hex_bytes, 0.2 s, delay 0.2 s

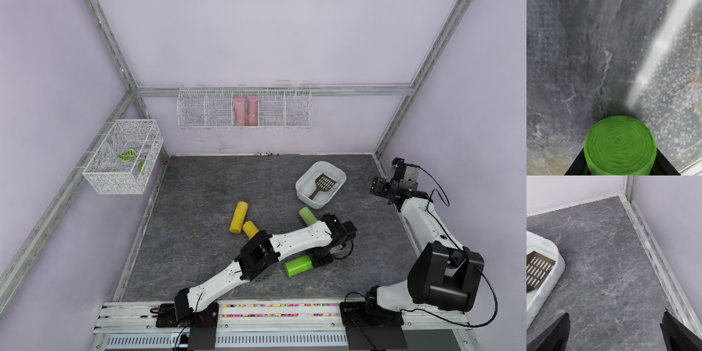R 472 710 525, 22 69 69, 95 -1 -30, 75. L 187 870 294, -11 99 -5, 35 0 -94, 44. Camera 896, 0 78 63, 100 0 0

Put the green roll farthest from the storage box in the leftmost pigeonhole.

7637247D888A7857642D677C7636D07E58CC791FFF
